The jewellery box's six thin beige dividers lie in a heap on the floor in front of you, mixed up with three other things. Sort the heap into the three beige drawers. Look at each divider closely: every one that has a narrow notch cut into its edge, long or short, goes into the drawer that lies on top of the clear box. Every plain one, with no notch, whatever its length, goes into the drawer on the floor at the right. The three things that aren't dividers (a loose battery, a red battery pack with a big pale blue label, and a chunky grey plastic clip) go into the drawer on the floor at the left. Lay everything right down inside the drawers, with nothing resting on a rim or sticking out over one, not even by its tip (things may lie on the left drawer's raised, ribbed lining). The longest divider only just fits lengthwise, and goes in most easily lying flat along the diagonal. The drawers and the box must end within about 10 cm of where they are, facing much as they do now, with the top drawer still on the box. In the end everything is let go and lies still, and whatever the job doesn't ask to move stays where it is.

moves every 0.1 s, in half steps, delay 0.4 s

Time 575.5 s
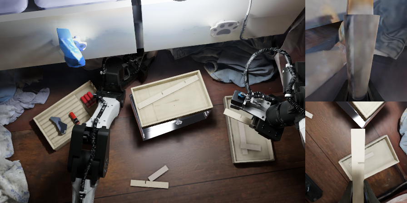C571 R572693300476597510544502590017 L503737376567524571573498432026

L486460500
L486460500
L486460500
L486458500
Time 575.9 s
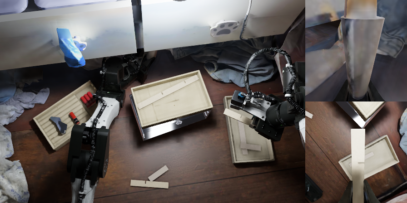C571 R572693300476597510544502590017 L503737375566525570573498432026

L488458503
L493458505508502501500
L497460506508502501500
L499462506510502501500
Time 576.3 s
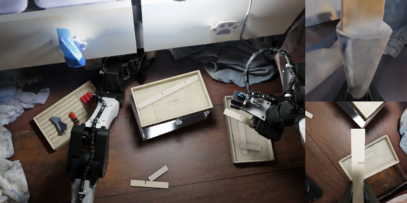C571 R572693300476597510544502590017 L502737375566527570573498432026

L499462506508502499500
L499460506510502499500
L499460506510502499500
L499460506510502499500
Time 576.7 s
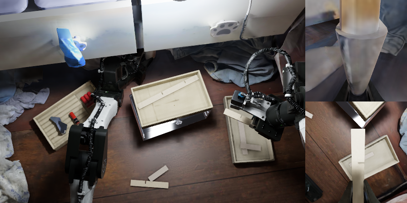C571 R572693300476597510544502590017 L501737375566528570573497432026

L499460506510502499500
L499460506510502499500
L499460506510502499500
L500464504508502499500
L501470504506502499500
L504482500
L506490499
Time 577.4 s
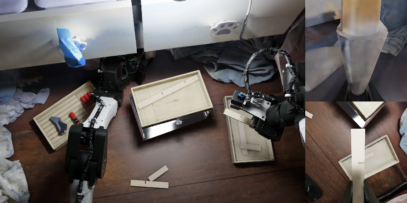C571 R572693300476597510544502590017 L501736375566528570573498432026

L506492499
L506492499
L508492499
L506492499
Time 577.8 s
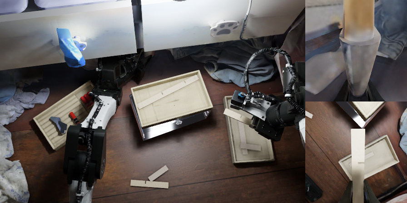C571 R572693300476597510544502590017 L500733375565527571574499432026

L506492501
L506492501
L506492501
L506492501
L506492501504502499540
L506492501504502499540
L504492500504500500525
L504494500504500500505
L504494502
L504498500
L504502500
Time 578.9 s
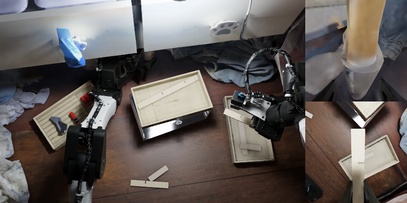C571 R572693300476597510544502590017 L500733375566527570573499432066

L504502500
L504502500
L504502500
L504502500
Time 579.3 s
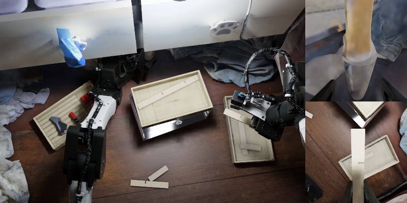C571 R572693300476597510544502590017 L500732375566526570573499432070

hold
hold
L504504500
L502504500
L500506500
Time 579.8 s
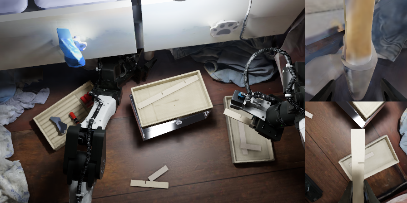C571 R572693300476597510544502590017 L500732375566526570573500432070

L500508500
L500508500
L500508500
L500508500
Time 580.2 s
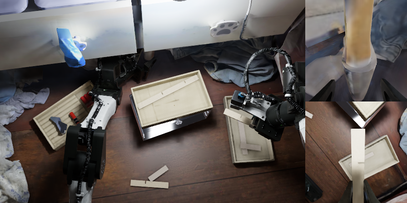C571 R572693300476597510544502590017 L500731375566525571573500432070

L500508500
L500508500
L498508500
L498508500
L498508500
L500508500
L500508500
L498508500
L498508500
L498508500
L500508500
L498508500
L498508500
L493500495
L487494488
L478484479
L471462474
L453438470
L440426466506502499500
L428432461504502499500
L425444457502502500500
L440464460
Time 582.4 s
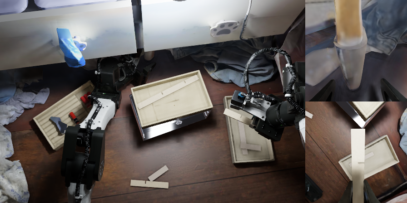C571 R572693300476597510544502590017 L499733371566528570573498432070

L443474457500502502500
L441476453498502502500
L445478453
L439470454498502500500
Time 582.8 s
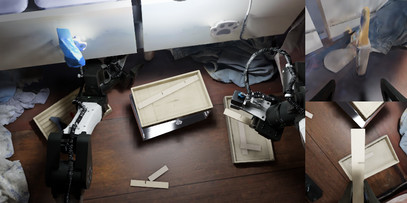C571 R572693300476597510544502590017 L487723366564528572575500434070

L436472448498502502500
L446480447
L449482439492500501500
L452486432490500501500
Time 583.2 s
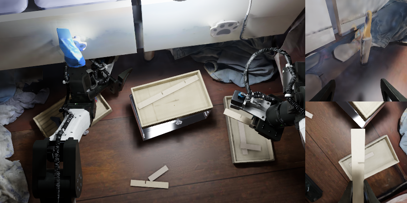C571 R572693300476597510544502590017 L478720360562529573576500435070

L460494433486500500500
L458492430486500502500
L455496426486498502500
L461502427484498500500
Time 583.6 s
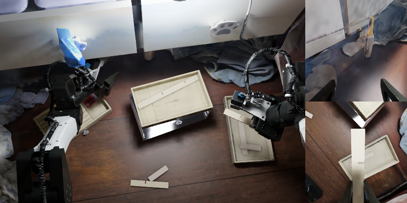C571 R572693300476597510544502590017 L468715353560529575577503437070

L459502424484498500500
L459502422484498500500
L465506425484498500500
L461502423484498500500
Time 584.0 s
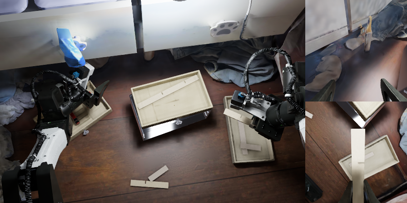C571 R572693300476597510544502590017 L461710343557532576579504439070

L461502421482498500500
L465506423482500498500
L468506419480500498500
L470508414480500496500
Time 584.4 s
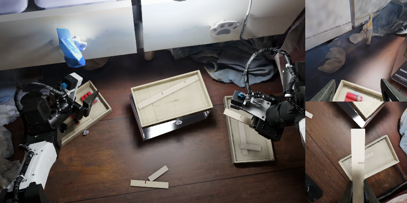C571 R572693300476597510544502590017 L453707334552535578582505443070

L483516425480502496500
L487512424472498499500
L492512420461496503500
L491508406453492506500
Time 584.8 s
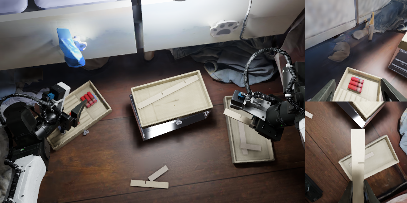C571 R572693300476597510544502590017 L446703324548538579584506446070

L484504401448486512500
L480502403444484513500
L479502405444482513500
L483512423453486508500
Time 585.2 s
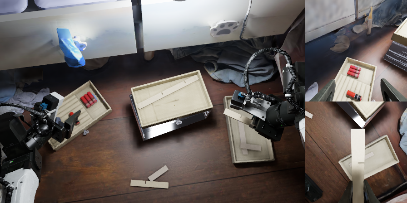C571 R572693300476597510544502590017 L443701315545545577585505447070

L487516424455486507500
L488516430459488505500
L488506434463488506500
L489498442469490506500
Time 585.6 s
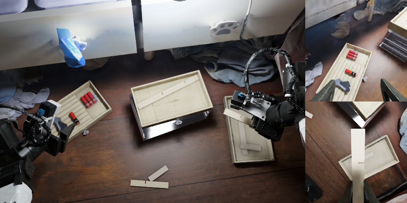C571 R572693300476597510544502590017 L440696304535561571588504452070

L490498448471492505500
L491502455473492503500
L493502457476492501500
L495500459478494501500
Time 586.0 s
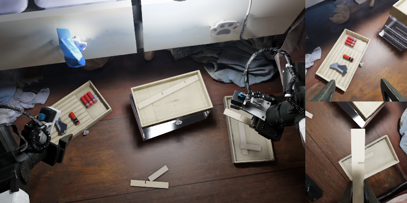C571 R572693300476597510544502590017 L439697296529573563590502456070

L495496461480494502500
L494494463482494502500
L496496467484494500500
L497498471486496498500
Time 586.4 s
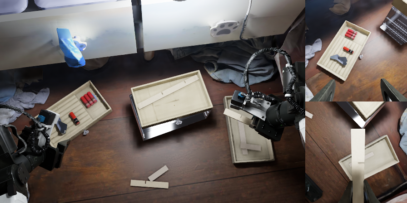C571 R572693300476597510544502590017 L438696292524578557591502459070

L499498478488496499500
L498498480488496497500
L498498482490498497500
L500496484490498497500
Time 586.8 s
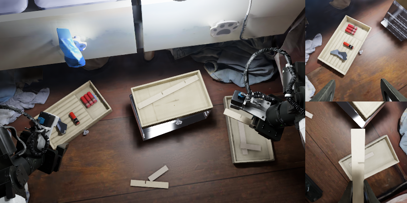C571 R572693300476597510544502590017 L437695289522581554592502460070

L500498484490498497500
L500498484490498497500
L500498484490498497500
L500498484492498497500
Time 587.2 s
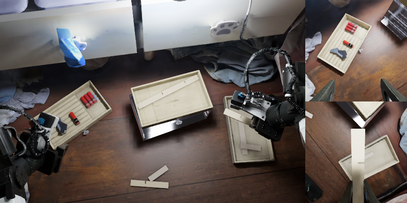C571 R572693300476597510544502590017 L437696289521582554592502460070

L500498484492498497500
L500498486492498497500
L500500484490498497500
L500498486490496497500
L500500486492498497500
L500498486493498495500
L502498486493498495500
L502498486493498495500
L502498486493498495500
L502498486493498495500
L502498486493498495500
L502498486493498495500
L501500490494498497500
L503502492
L503504494
L502502496
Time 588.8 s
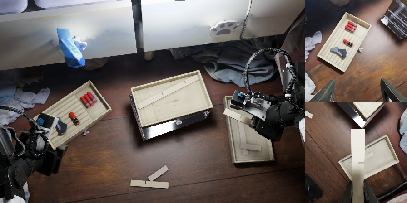C571 R572693300476597510544502590017 L437695288521582553592502461070

L502502496
R474500515502492500500 L502502496
R448502530504484500500 L502502496
R443502535504482500500 L502502496
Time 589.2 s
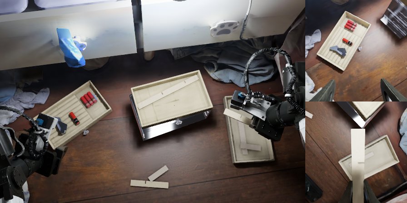C571 R572693300476597510544502590017 L437695287521583552592501461070

R434504544506480499500 L502502496
R433502550508480499500
R427500556510478499500
R424502559510478499500
R424504559510478499500
R426504557508478499500
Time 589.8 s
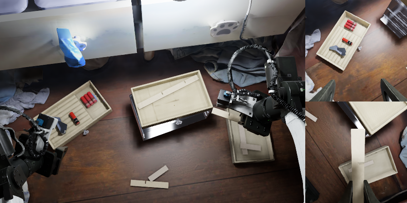C571 R564694304475597507533502594017 L437695287521583551592500461070

R424504557510476497500
R423506555510476497500
R425508551508474497500
R430522548508472497500
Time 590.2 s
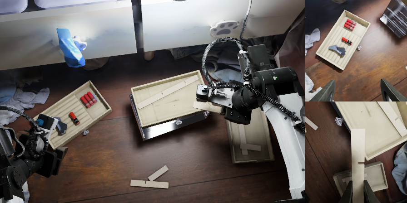C571 R551694311474596507520499598017 L437695287522583551592500461070

R436536543507470495500
R444546533505472495500
R462532530506480497500
R481534522508486497500
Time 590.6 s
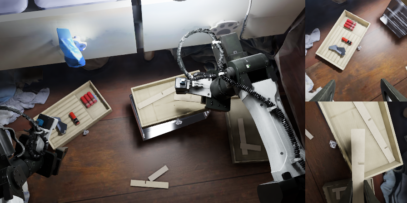C571 R538694320473596508508494599017 L437695287522583551592500461070

R492534519510490499500
R496544518508492499500
R496540518508492499500
R496526518510494499500
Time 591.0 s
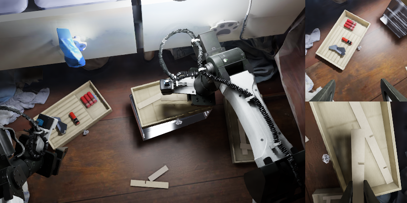C571 R531700323473596504497495600017 L437695287521583551592500461070

R496522516510494499500
R497522512508494499500
R499518512508494499500
R499516512508494499500
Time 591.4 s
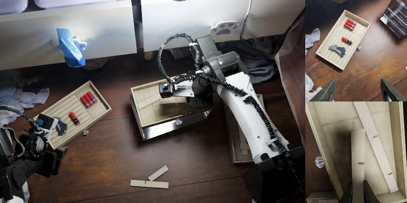C571 R530706323473596503494495600017 L437695287521583551592500461070

R499512510508496499500
R499510508506496499500
R499504508506498499514
R499502508506498499514
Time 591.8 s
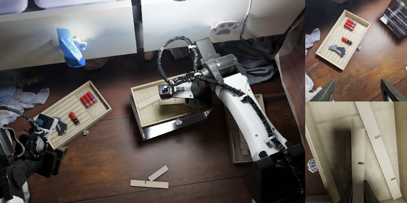C571 R530710324473596504492494600017 L437695287521583551592500461070

R499502506506498499509
R500502504506498499500
R500502504
R500498504506498499500
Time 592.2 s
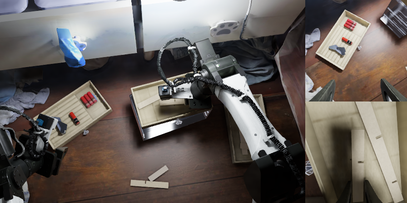C571 R530711324473596504492494599026 L437695287521583551592500461070

R499496506506498499500
R500496504506498499500
R500496504
R500496504
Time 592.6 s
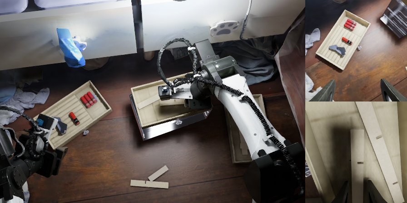C571 R530712324473596504492493599030 L437695287521583551592500461070

R500496504
R500496504
R500496504
R500494504
R500494504
R502496502
R500496502
R500494504
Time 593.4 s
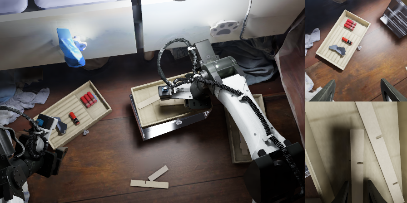C571 R530712324473596505492493599030 L437695287521583551592500461070

R502496502
R500496502
R502496502
R500496502
R500496502
R500496502
R502496502
R502496502
R502496502
R500474502
R502452502
R500422504504496499500
R500402500502492496500
R492420465495488491500
R500500500500500500500
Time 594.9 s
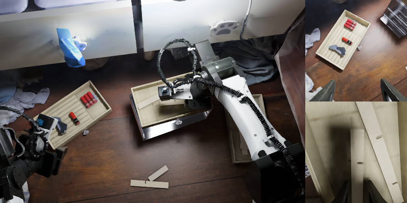C571 R530712325473596506491492599030 L437695287521583551592500461070

R500500500500500500500
R503536492494502499500
R499520494
R497502506
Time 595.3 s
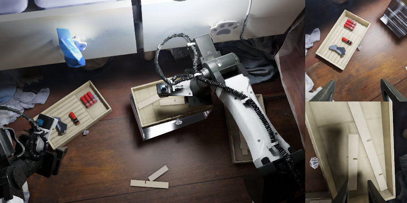C571 R528701326473596511489485598030 L437695287521583551592500461070

R498500504
hold
hold
hold
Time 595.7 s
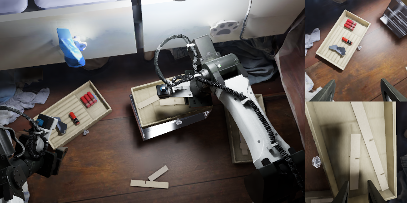C571 R529704325474596510488487598030 L437695287521583551592500461070

R499484490498502502510
R500468480498502502510
R502442466498500502505
R502418452
R488422430500496498500
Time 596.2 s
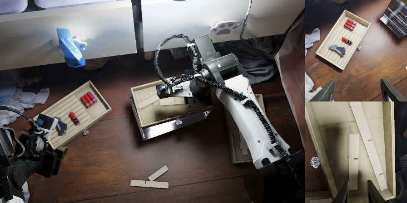C571 R529704325474596510488486598033 L437695287521583551592500461070

R478440413501492494500
R475468408497490492500
R477502407492490487500
R482520413492492485500
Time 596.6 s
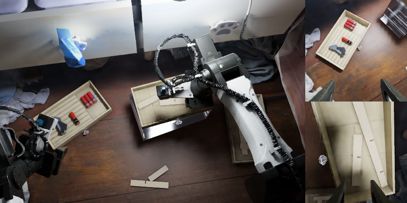C571 R529699322474596510487486598040 L437695287521583551592500461070

R480526413492492485500
R485512442497496490500
R485518454501496492500
R487534458501494492500
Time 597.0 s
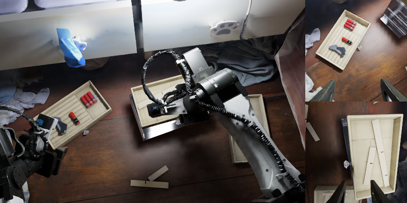C571 R523694309476597509478485596040 L437695287521583551592500461070

R484550450501492490500
R480534463503494494500
R480534469505494495500
R479538471505494495500
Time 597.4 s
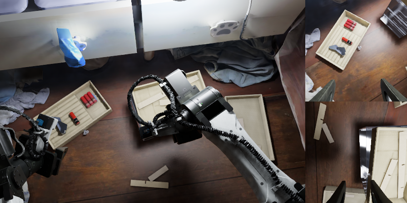C571 R520699298483598504470491595040 L437695287521583551592500461070

R479552459503490492500
R482540468503494494500
R482540470502494496500
R479544471502494496500
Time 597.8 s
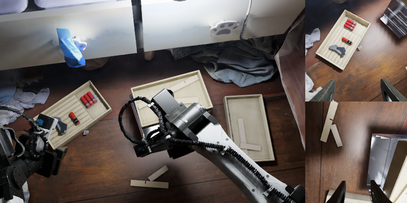C571 R517707290488599502463494593040 L437695287521583551592500461070

R479552461501492494500
R482542468501494494500
R485542478501496494500
R490542487499498494500
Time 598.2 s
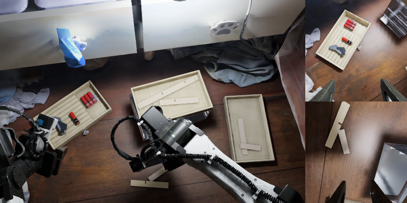C571 R514716283492600500456496590040 L437695287521583551592500461070

R494546487497498492500
R496548485497498492500
R498548486495498489500
R499542488495498489500
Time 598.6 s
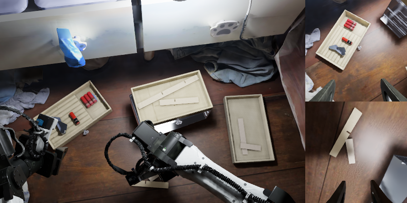C571 R511722277494600500450497586040 L437695287521583551592500461070

R499538492495500491500
R501538490495500491500
R503538488495500491500
R505536489495500489500
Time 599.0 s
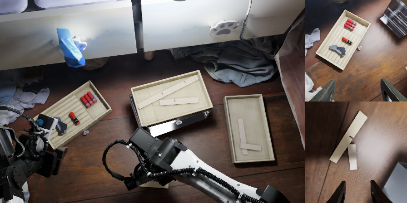C571 R509726275495600500447497585040 L437695287521583551592500461070

R505532491495500491500
R507528493495502491500
R509526495495502491500
R509524495495502491500
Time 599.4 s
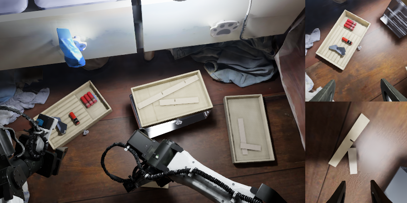C571 R509728275496600500445497584040 L437695287521583551592500461070

R509524495495502491500
R509524493495502491500
R509524493495502489500
R509524493495502489500
